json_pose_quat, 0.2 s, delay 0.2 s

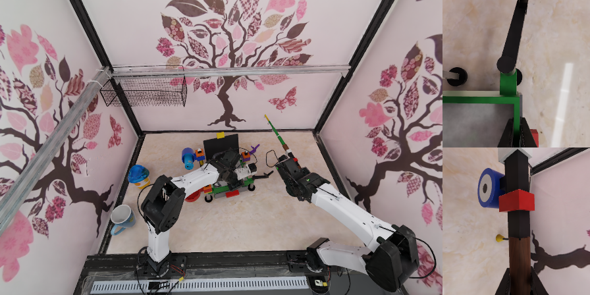R 287 -294 196, 61 -54 -58, 14 -66 74, 20. L 314 -41 96, 15 -54 -83, -97 -25 -2, 5. Camera -125 60 888, 64 -1 -77, -3 -100 -1
{"right": {"position": [0.287, -0.294, 0.196], "rotation": [0.368, 0.869, 0.192, 0.270], "gripper": 0.020}, "left": {"position": [0.314, -0.041, 0.096], "rotation": [0.172, 0.754, -0.589, 0.234], "gripper": 0.005}}

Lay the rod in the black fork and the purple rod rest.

{"right": {"rotation": [0.368, 0.869, 0.193, 0.270], "gripper": 0.000}, "left": {"position": [0.308, -0.040, 0.096], "rotation": [0.174, 0.753, -0.594, 0.224], "gripper": 0.000}}
